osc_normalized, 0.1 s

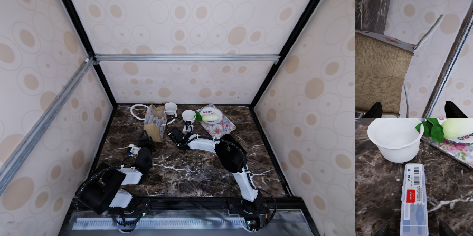R 413 -6 62, 76 -25 -60, -31 -95 0, 54. L 335 236 168, 99 12 -5, 2 29 96, 66. Camera -132 73 892, 64 -1 -77, -1 -100 1

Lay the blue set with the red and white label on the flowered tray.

[0.004, 0.003, -0.030, 0.001, -0.006, 0.000, -0.57, 0.000, 0.000, 0.000, 0.000, 0.000, 0.000, -0.39]
